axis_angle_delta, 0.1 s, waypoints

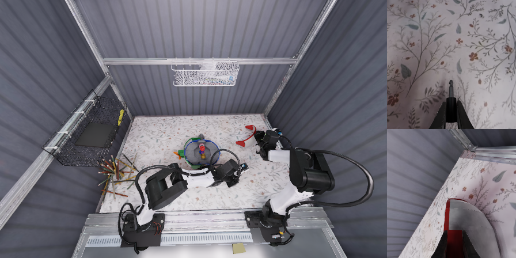R 473 -396 97, 90 -22 -38, -44 -53 -73, 16. L 201 -193 44, 20 -70 -68, -96 -29 2, 11. Camera -59 56 792, 64 -1 -77, -2 -100 -1

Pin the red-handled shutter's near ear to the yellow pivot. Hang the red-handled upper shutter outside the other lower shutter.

right position: -2.5 3.1 2.3; rotation: 0.31 -0.68 0.66 5.5; gripper: 0.0
left position: 0.1 1.7 4.5; rotation: -0.82 -0.54 0.18 4.3; gripper: 0.0
